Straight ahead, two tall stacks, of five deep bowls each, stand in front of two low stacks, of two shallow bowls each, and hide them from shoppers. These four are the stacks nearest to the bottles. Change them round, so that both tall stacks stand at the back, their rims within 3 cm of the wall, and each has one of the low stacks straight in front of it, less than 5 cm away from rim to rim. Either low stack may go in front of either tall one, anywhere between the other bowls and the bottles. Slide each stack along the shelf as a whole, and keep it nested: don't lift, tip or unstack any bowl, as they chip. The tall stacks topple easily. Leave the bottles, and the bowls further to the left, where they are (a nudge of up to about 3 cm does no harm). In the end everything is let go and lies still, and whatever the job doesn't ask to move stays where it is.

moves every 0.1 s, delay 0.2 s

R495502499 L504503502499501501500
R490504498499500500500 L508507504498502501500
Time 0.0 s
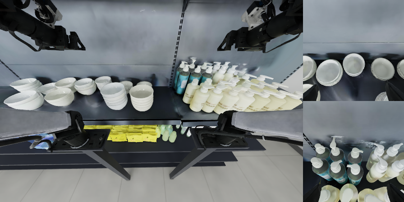C542 R588520364500552585600499500092 L409521363500554584600499501092

R478511495 L517516509494504502500
R469514492498502501500 L524525512491505504500
R479509492499504501500 L517521510493503503500
R483508492499507501500 L516523510493502504500
R479513491499507501500 L519522511493502506500
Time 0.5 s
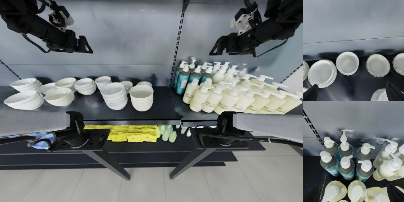C542 R577524362496555583600499506092 L418527366506561579600501492092

R472517488499505502500 L526526513491504506500
R475517487500507502490 L527528513491503507495
R476516487500508502490 L527526513491502508495
R477517487500509502495 L528525512491502508500
R490509492502510502500 L515516509495500506500
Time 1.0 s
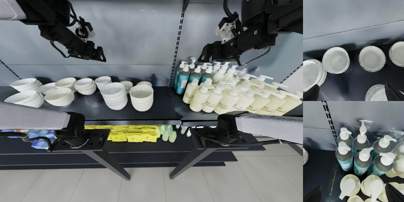C542 R562532357492558581599498511083 L430537370508571570598507481087

R491510493502510502488 L517511508496500506495
R485513490502509502488 L523510509496501507495
R476518487502506502494 L532514512493503508500
R487513493502508502500 L520505510497501506500
R488512493503508502489 L521501510498501506495
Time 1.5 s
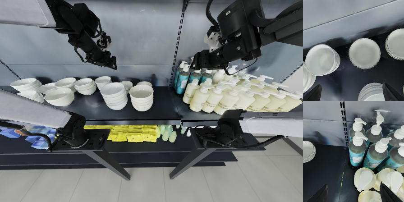C542 R553537352493558581599498510071 L440546372506579561596513474083

R483512489504507502489 L526500510497502506495
R475518485504505502495 L536505512495504507500
R486511492504507502500 L524503510497501505500
R487510492505507503492 L525501509498501506500
R482511488506505503492 L529500509497502507500
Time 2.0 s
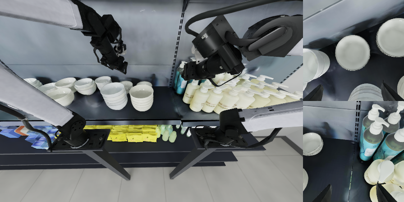C542 R542545346493558581599497511061 L452552374502586551592518466079

R475515483507504503500 L538503511495504507500
R475517482507504503500 L540506510494504508500
R475516482508504504500 L541505510494504508500
R475514482509504506500 L542504509495504508500
R485506490508505507500 L528501509498501504500
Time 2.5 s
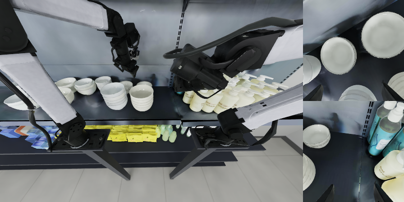C542 R531554339493556582599493513053 L465557376496591540587523456079

R484507489508504506500 L528502507498502505500
R480509485508503506500 L532502505496503506500
R473515480509501505500 L542506505495506507500
R470513481509502507500 L543512502495507508500
R467511482510502509500 L540513500495508508500
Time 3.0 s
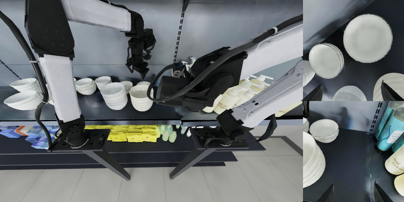C542 R522563331493551586599490513053 L481561376488595529580526447079

R464509482510502511500 L538513499495508508500
R462511484510502511500 L531514500497507506500
R461512486510502511500 L525516501498507505500
R461513487510502510500 L520516500498507505500
R460514490510502510500 L513513502499505503500
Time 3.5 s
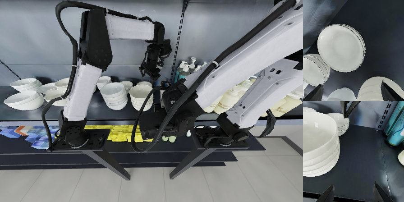C542 R511573324494544590599489512053 L494567375482596522572528437079

R459515493510502511500 L507511503501504502500
R462514495510502510500 L503509503501503501500
R471507496509501509500 L501508502501502502500
R474505498508500509500 L499506501501502502500
R475503499507500509500 L500504502
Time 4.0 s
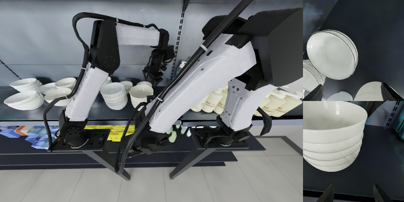C542 R499583322496535594599491507053 L497572375480596520569529434079

R476504499507500507500 L499503501
R479504500506500506500
R482502501506500506500
R484500501505499506500
R485500501505499505500
